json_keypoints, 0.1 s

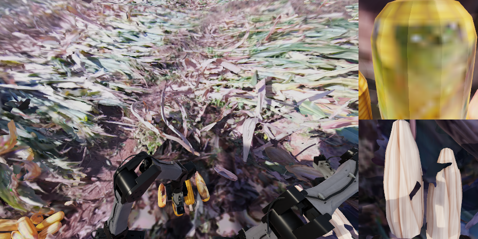R 142 -529 407, 3 -23 -97, 2 -97 23, 68. L 207 25 124, -12 3 -99, -29 96 6, 50. Camera -113 -19 1023, 70 5 -71, 6 -100 -1
{"right": {"points": [137.9, -501.1, 523.8, 141.2, -486.1, 397.0, 142.7, -571.5, 417.3]}, "left": {"points": [220.8, 21.4, 243.5, 196.6, 58.7, 126.6, 216.9, -8.6, 122.1]}}

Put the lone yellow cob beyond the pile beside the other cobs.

{"right": {"points": [137.9, -501.0, 524.0, 141.4, -486.5, 397.2, 142.7, -571.4, 417.6]}, "left": {"points": [222.7, 18.0, 226.5, 195.2, 57.1, 112.6, 211.9, 0.9, 104.6]}}
